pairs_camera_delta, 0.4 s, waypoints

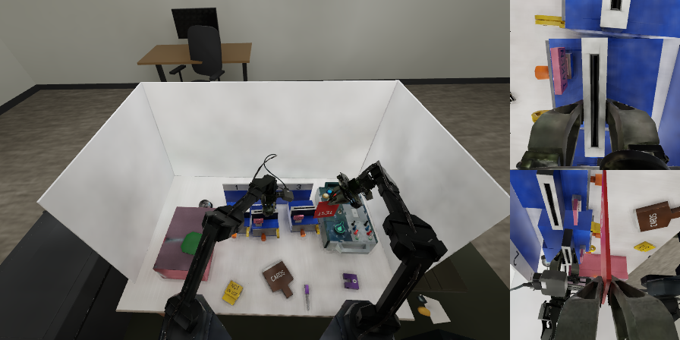R 307 132 878, -61 60 51, 13 71 -69, 3. L 55 205 1034, -3 76 65, -4 -65 76, 22. Camera 1010, -3 -69 -72

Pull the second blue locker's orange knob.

R: position x=+0 y=+0 z=+0 rotation rx=+0.1 ry=-0.2 rz=-0.3 grip=-3 | L: position x=+5 y=-28 z=-18 rotation rx=+2.5 ry=+0.8 rz=-1.3 grip=+17
